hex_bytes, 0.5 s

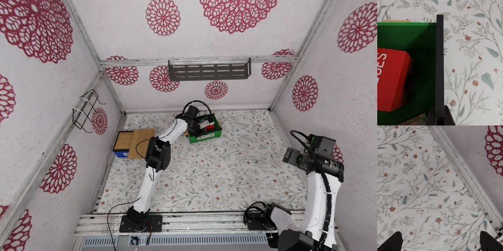R 472 659 329, 28 82 50, 87 0 -50, 83. L 85 810 602, 64 75 15, 25 -1 -97, 8. Camera 888, -2 77 64, 100 3 0

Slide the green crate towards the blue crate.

8008008008008008001DC8217FC75B7F381282DA74
